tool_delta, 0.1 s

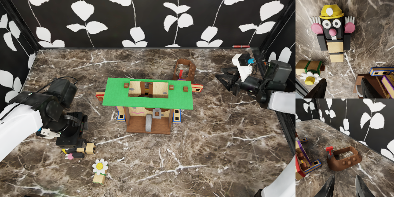R 282 583 475, -72 25 65, 67 0 74, 35. L -220 612 230, 18 98 5, 3 -6 100, 57. Camera 712, -1 85 53, 100 1 0

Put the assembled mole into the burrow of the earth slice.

R506489512510503499501 L507488506506502497499
